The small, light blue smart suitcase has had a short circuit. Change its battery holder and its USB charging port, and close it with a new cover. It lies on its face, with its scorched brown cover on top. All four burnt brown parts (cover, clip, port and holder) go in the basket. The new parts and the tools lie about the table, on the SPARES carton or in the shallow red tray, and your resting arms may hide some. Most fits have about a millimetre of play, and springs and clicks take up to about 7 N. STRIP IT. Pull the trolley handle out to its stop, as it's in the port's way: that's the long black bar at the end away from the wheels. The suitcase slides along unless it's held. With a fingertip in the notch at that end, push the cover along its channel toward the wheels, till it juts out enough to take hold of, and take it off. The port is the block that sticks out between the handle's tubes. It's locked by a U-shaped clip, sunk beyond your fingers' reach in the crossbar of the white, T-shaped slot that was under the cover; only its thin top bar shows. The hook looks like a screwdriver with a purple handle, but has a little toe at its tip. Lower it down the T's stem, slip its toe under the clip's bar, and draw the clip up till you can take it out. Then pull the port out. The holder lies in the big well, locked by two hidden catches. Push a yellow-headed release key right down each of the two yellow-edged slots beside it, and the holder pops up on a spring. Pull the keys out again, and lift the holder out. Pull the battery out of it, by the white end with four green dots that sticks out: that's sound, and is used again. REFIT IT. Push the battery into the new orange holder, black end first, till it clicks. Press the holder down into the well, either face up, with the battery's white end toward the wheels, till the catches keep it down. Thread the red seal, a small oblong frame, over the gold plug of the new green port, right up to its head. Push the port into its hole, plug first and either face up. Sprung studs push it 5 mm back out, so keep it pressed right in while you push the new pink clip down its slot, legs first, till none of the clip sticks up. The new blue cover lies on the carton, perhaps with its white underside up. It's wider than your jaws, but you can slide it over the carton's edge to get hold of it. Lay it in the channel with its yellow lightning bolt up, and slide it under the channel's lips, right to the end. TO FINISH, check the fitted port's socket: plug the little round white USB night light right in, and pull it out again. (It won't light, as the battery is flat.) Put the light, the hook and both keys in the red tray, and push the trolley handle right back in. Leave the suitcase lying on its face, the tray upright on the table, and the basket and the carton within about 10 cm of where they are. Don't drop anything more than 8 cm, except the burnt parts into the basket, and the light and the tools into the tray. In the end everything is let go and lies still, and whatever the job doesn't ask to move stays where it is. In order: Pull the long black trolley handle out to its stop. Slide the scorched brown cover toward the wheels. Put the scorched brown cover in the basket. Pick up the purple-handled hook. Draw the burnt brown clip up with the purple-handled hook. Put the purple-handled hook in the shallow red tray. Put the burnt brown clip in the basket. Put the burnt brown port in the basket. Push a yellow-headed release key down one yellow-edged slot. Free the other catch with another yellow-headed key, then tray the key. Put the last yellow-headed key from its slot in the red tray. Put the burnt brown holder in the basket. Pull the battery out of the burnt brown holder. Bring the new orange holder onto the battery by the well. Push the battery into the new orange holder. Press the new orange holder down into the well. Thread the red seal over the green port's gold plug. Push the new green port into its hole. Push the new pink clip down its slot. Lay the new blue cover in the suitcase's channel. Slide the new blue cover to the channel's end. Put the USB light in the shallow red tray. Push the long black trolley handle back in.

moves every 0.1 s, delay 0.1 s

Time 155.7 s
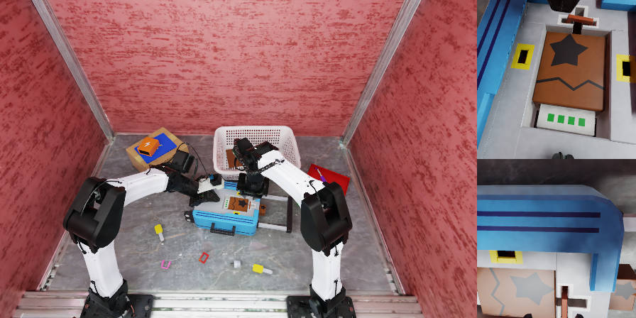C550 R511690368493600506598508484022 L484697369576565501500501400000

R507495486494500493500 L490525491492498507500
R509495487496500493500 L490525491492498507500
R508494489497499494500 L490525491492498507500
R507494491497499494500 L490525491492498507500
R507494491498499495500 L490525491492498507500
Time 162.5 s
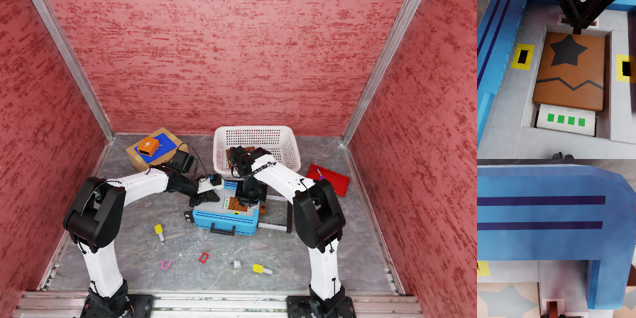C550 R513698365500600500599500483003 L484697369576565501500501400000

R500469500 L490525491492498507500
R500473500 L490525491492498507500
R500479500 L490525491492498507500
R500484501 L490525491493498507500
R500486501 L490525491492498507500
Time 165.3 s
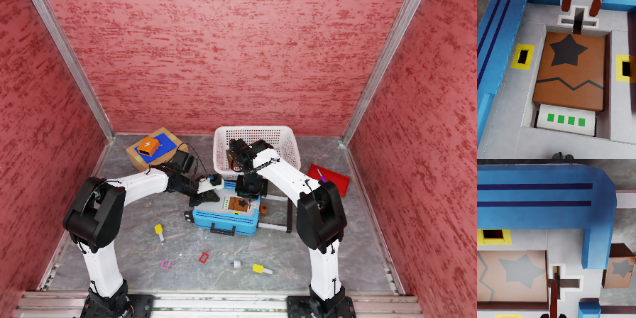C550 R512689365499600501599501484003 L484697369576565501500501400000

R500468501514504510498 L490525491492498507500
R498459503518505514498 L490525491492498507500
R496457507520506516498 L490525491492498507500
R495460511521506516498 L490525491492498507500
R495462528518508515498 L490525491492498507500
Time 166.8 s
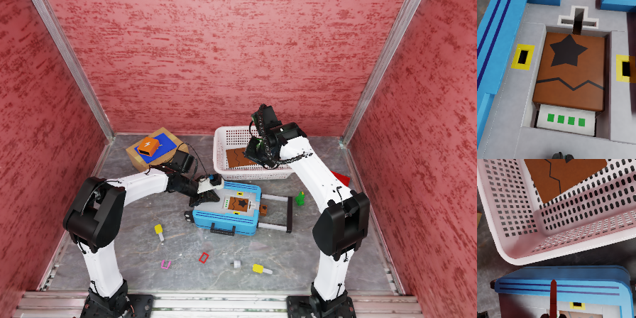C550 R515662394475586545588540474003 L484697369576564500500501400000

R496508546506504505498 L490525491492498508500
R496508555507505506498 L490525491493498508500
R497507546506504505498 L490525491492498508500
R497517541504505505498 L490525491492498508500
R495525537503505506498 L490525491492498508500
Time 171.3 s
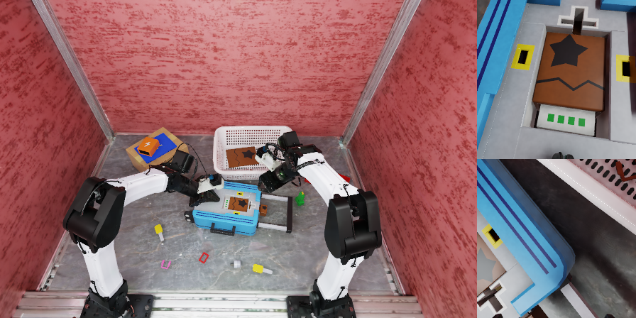C550 R527687377458589519569519570057 L484697369576564500500501400000

R501509476511469498500 L490525491493498508500
R501510476511469498500 L490525491493498508500
R502510475511471499500 L490525491492498508500
R501508477510473500500 L490525491492498508500
R500502482508479501500 L490525491492498508500
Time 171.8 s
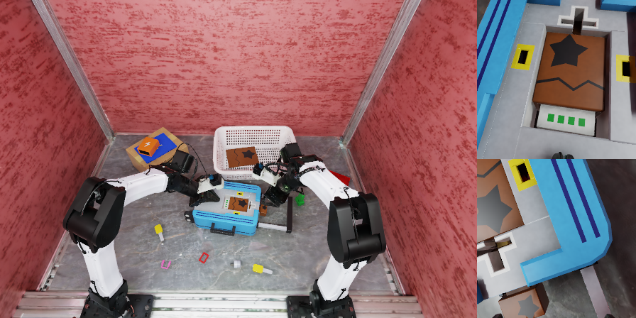C550 R529695369457590511544510589057 L484697369576564500500501400000

R499500486507481501500 L490525491492498508500
R498500486507484501500 L490525491492498508500
R499501485505486501500 L490525491492498508500
R499501484504487501500 L490525491492498508500
R498498488504490502500 L490525491492498508500
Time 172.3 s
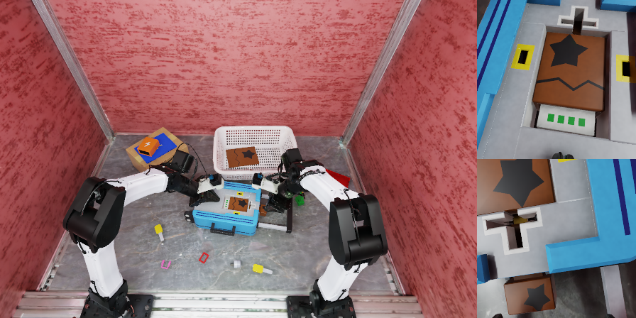C550 R530697366457590509528504596057 L484697369576564500500501400000

R498498487503491502500 L490525491492498508500
R499499486503491502500 L490525491492498508500
R499499486503490502500 L490525491492498508500
R499498488503492502500 L490525491492498508500
R498496490502494502500 L490525491492498508500
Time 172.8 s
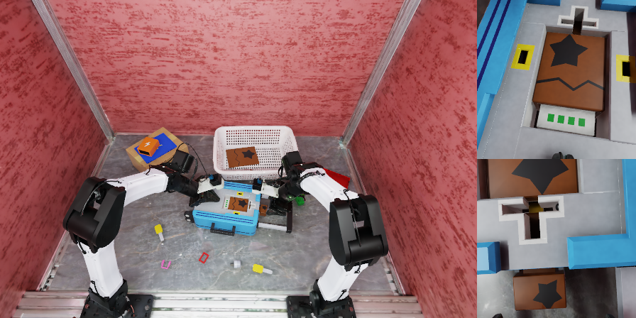C550 R530699364458590507520502598057 L484697369576564500500501400000

R497495491502496502500 L490525491492498508500
R497494491502497503500 L489525491492498508500
R497494491501497503500 L490525491492498508500
R497494491501497502500 L490525491493498508500
R497495493500498502500 L490525491493498508500
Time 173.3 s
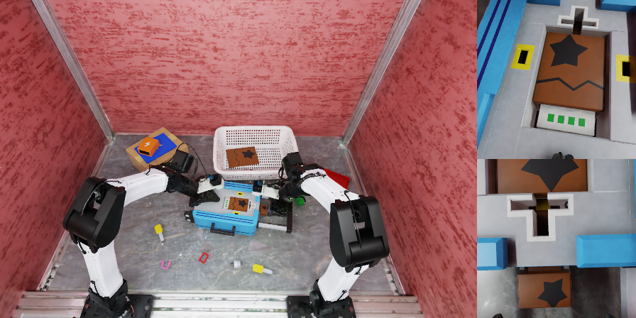C550 R530698364457590508518499598057 L484697369576564500500501400000

R498498494 L490525491492498508500
R499500494 L490525491492498508500
R499501496 L490525491492498508500
R500501497 L490525491492498508500
L490525491492498508500
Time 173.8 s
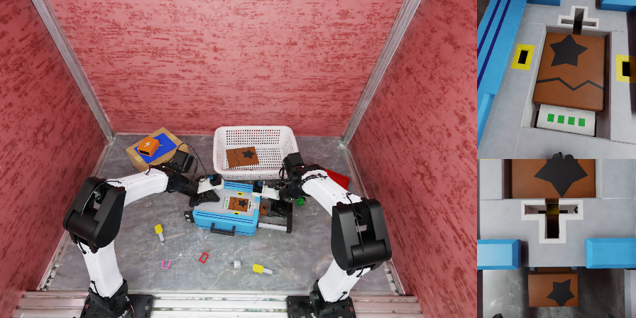C550 R530698362455589507517500599057 L484697369576564500500501400000

L490525491492498508500
L490525491492498508500
L490525491492498508500
L490525491492498508500
R497506502 L490525491492498508500
R495511502 L490525491492498508500
R494515503 L490525491492498508500
R493516505501500500500 L489525491492498508500
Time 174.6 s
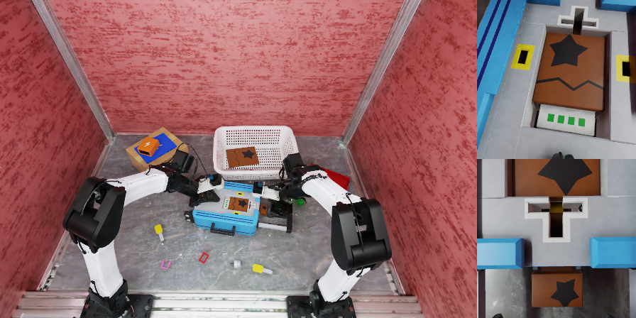C550 R530699362455589507516501599057 L484697369576564500500501400000

R493516506 L490525491492498508500
R495514506 L490525491492498508500
R495514505 L490525491493498508500
R494513505 L490525491492498508500
R494515505 L490525491492498508500
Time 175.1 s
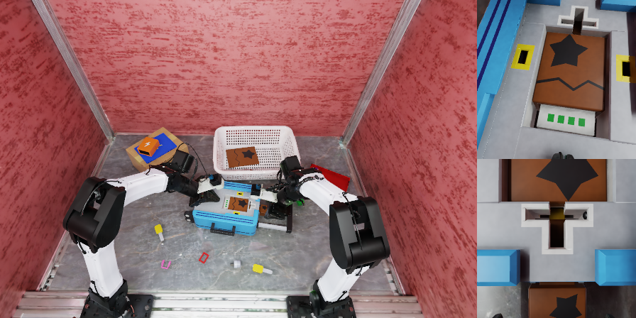C550 R528702362455589508516499599057 L484697369576564500500501400000

R494515504 L490525491492498508500
R496513504 L490525491492498508500
R497510504 L490525491492498508500
R498509504 L490525491492498508500
R499509503 L490525491492498508500
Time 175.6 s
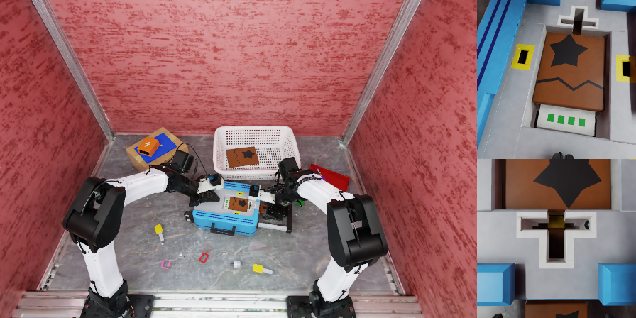C550 R527703363455589508516499599057 L484697369576564500500501400000

R499509503 L490525491492498508500
R499509502 L490525491492498508500
R499507502 L489525491492498508500
R499504501 L490525491492498508500
R500501502 L490525491492498508500
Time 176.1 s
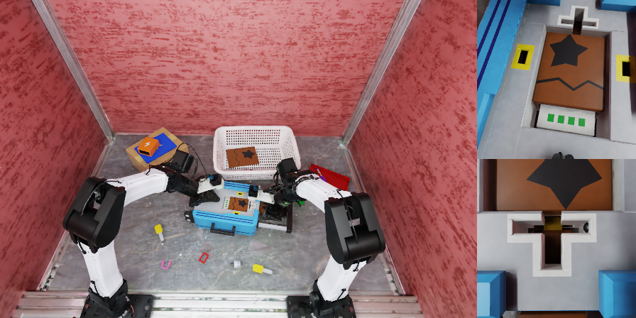C550 R526705363455589507516500599057 L484697369576564500500501400000

L490525491493498508500
L490525491492498508500
L490525491492498508500
R501501500500500500471 L490525491493498508500
R501500500500500500471 L490525491492498508500
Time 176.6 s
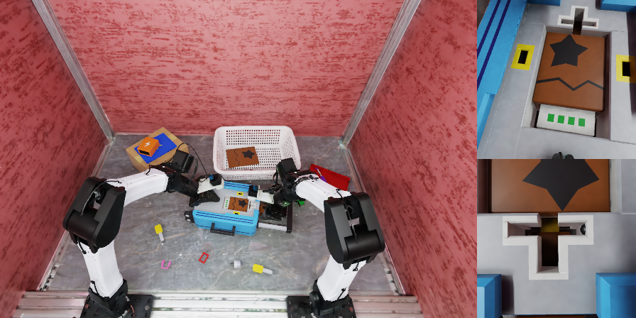C550 R526706363455589508517500599045 L484697369576564500500501400000

R501500500500500500483 L490525491492498508500
R501500500500499500494 L490525491492498508500
R501500500500499500494 L490525491492498508500
R501500500500500500494 L490525491492498508500
R500500500500500500504 L490525491492498508500
L490525491492498508500
L490525491492498508500
L490525491492498508500
L490525491492498508500
L490525491492498508500
L490525491492498508500
L490525491492498508500
R506500499 L490525491492498508500
R512500498 L490525491492498508500
R517500496 L489525491492498508500
R521501495 L490525491492498508500
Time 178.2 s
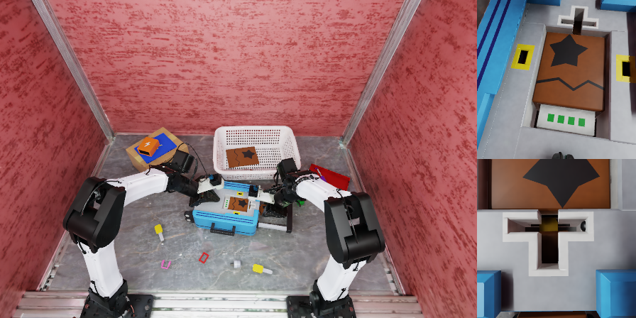C550 R527706363454589507516500599034 L484697369576564500500501400000

R517500496 L490525491492498508500
R517500495 L490525491493498508500
R519499495 L490525491493498508500
R521499494499501497500 L490525491492498508500
R519499495499501497500 L490525491492498508500
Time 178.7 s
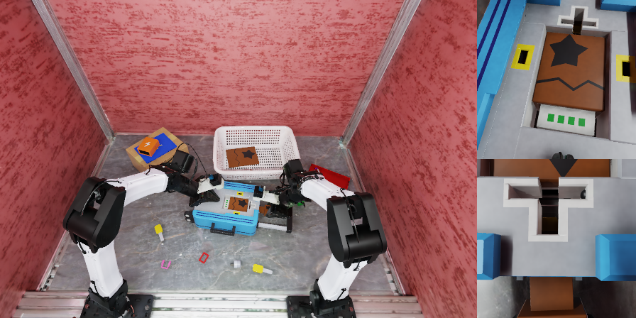C550 R532706363452588506515501599034 L484697369576564501500501400000

R516498496500500497500 L490524492493498507500
R515498496501500497500 L490524492493498507500
R516498495500501497500 L490524492493498507500
R516498495500501497500 L490524492493498507500
R513498496500501497500 L490524492493498507500
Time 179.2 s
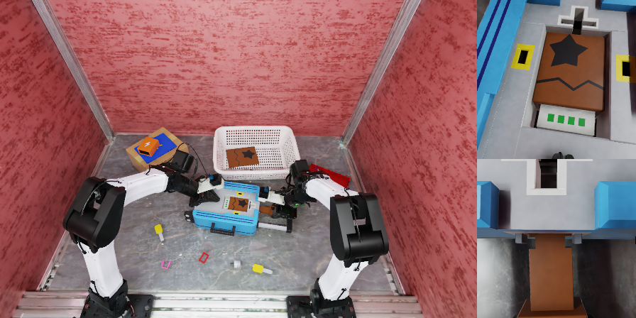C550 R536707362454588506516501599034 L484697369576564501500501400000

R507496496 L490524492493498507500
R502495496 L490524492493498507500
R502494496 L490524492493498507500
R502494496 L490524492493498507500
R501494497 L490524492493498507500
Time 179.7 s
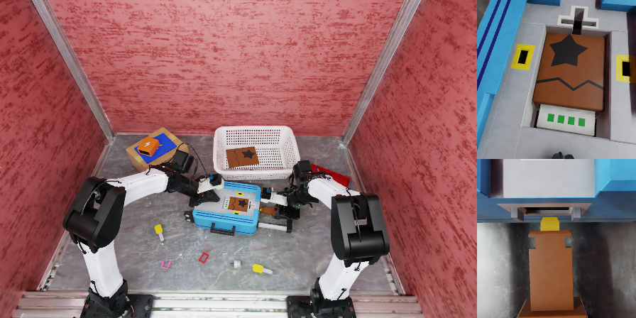C550 R538707362455589506516501599034 L484697369576564501500501400000

R501495498 L490524492493498507500
R501497499 L490524492493498507500
R500500500 L490524492493498507500
L490524492493498507500
L490524492493498507500
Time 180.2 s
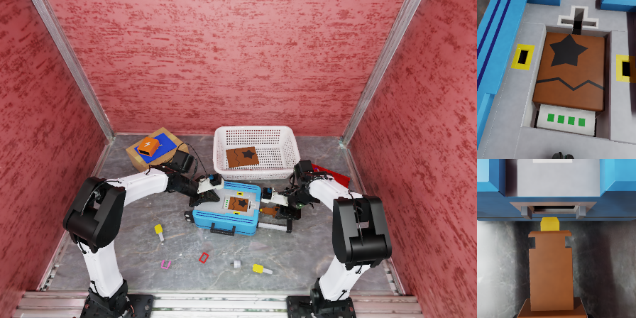C550 R538706361455589506516501599034 L484697369576564501500501400000

L490524492493498507500
R500490500 L490523492493498508500
R500479500 L490523492494498508500
R500467501502501499500 L495511496497499504500
R499457505504502499500 L500500500500500500500
R499447508505504499500 L499485500
R498441510505506499500 L499471499
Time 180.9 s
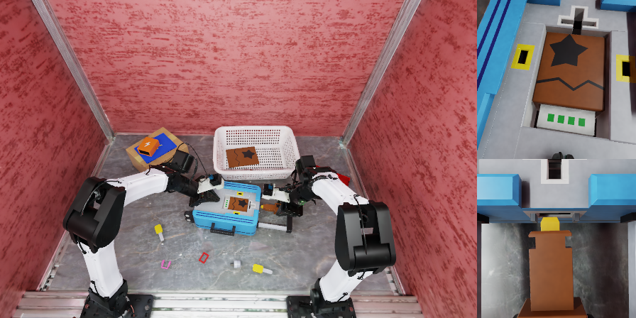C550 R538695362456589510516497599034 L484697369576565501500501400000

R496453521504507498500 L496471498497497502540
R494468531503508498500 L494471497497495501540
R492482538502507498500 L492473496497493500534
R493495530499506498500 L495474498498494499509
R493500533500506498500 L492476498496491499505
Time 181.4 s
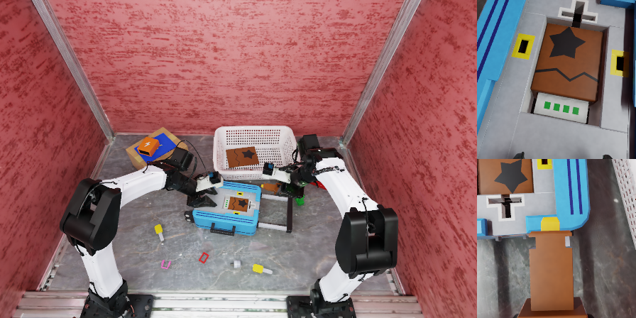C550 R537681373458589520523490597034 L481694368572570501505496400048

R492500538501505499500 L490478496494489500500
R490498548503506499500 L487477495493487501500
R492499540503505499500 L490478496495490500500
R491500539503505499500 L490479496495489500500
R490499542504505499500 L489481495494488501500
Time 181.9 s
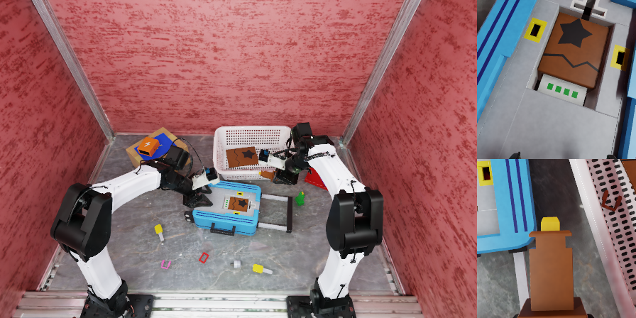C550 R536681385461590522528489595034 L477691368568573504518489402048

R489499551505505499500 L487480494493486501500
R490501540504504499500 L490479496495489500500
R491503540503504499500 L489480496494489500500
R490502542503504499500 L488481495493488501500
R488502551505505499500 L487480494493487502500
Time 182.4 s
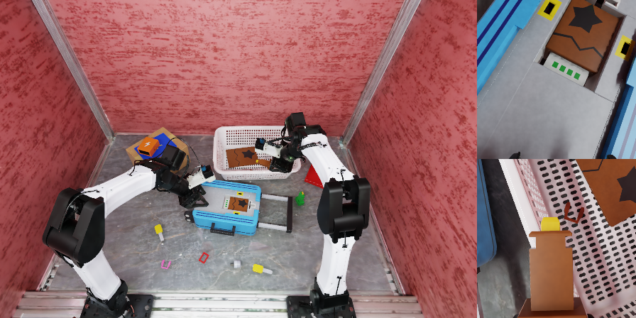C550 R533680401464589528532484593034 L472691366562578506533481407048

R490504539503504499500 L491478496496489500500
R491507536502505499500 L491477497496489500500
R490508539502505499500 L489479497495488500500
R489508547504506499500 L487479496494486501500
R490510536503505499500 L491478498496489500500
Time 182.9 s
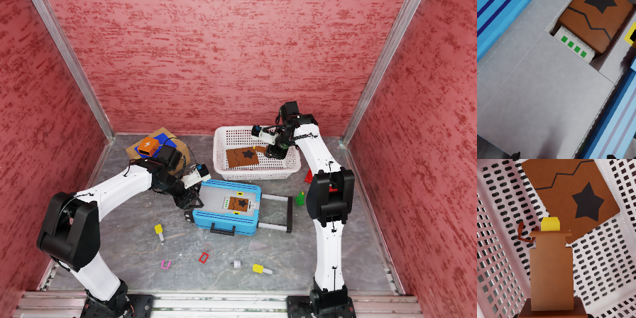C550 R531680417466587535536478590034 L467690364556582507547475415048

R491520530502506499500 L490478497495487501500
R491527529503506499500 L489479498494486501500
R491528532504506499500 L488478499495486501500
R492532528506506499500 L486478498494483502500
R493533522507506499500 L484479497493481503500
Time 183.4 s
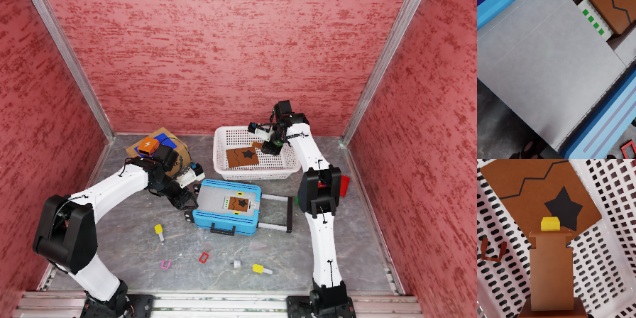C550 R530689425471588537541477588034 L462689362549587506561470426048

R494522516507504500500 L482482496491478504500
R493502516508503501500 L481484496490477505500
R492481520512502502525 L480487495490477505500
R492479519511501502524 L480488495489476505500
R492481515509501502516 L480491495489476505500
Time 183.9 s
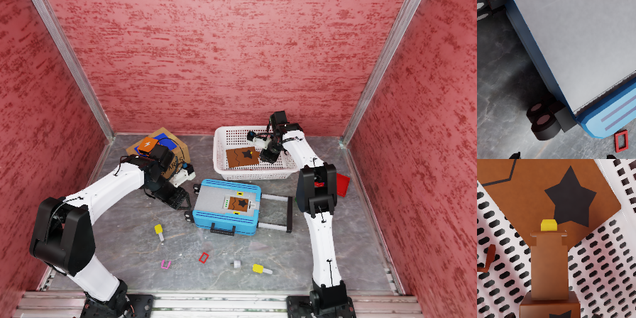C550 R530699426473589537543477587057 L454690359538592503580468450048

R493482512508501502500 L481493495489476506500
R494483510507501501500 L482496495489476506500
R496485508506500501500 L482499495488476506500
R498490505503500501500 L482503495488476506500
R500496503 L482506495487476507500
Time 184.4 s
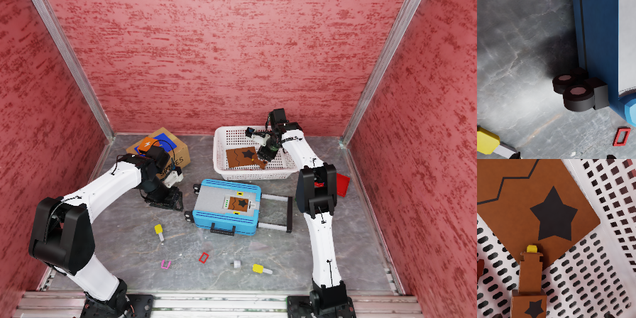C550 R528694429472586543544471585057 L446693357528596499594472478048

L482508494486476507500
R501505498 L482509493486476507500
R501507497 L481510493486475507500
R501507497 L482510493486475508500
R501507497 L482510492486476508500
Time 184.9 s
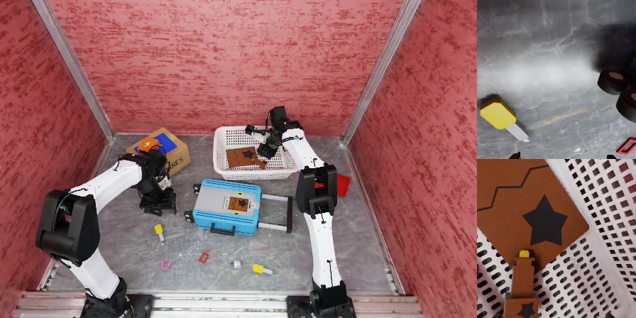C550 R528693430472585545544470585057 L439699356520597489598481509048

R501507497 L484510491486478507500
R501507498 L487505493489482505500
R501506498 L489503493491484504500
R500506499 L491501494492486504500
R500505499 L493501494493488503500
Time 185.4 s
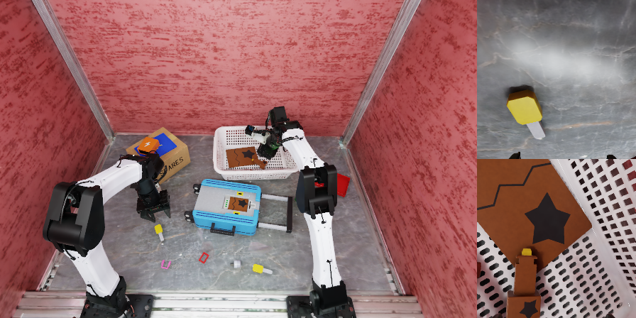C550 R528693429472586544544471585057 L433704354515597480595491531048

R499505499 L493501494493489503500
R499505500 L495499495494491502500
R499505500 L495499494494491502500
R500505500 L494499494493491503500
R500504500 L494499494494491502500
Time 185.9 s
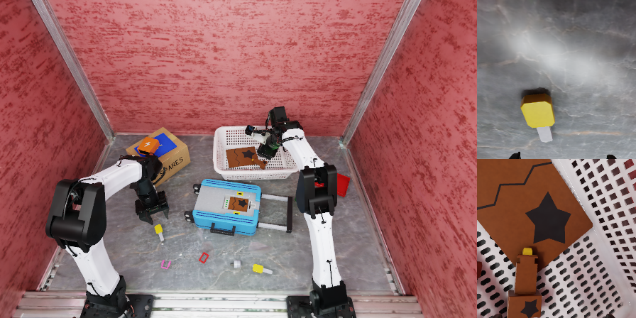C550 R528693429472586543544471585057 L431706353514596476591497540048

R499504500 L496497495495493502500
R499503500 L498495496496495501500
L499494496497497500500
L500494496497497500500
L500494497498498500500
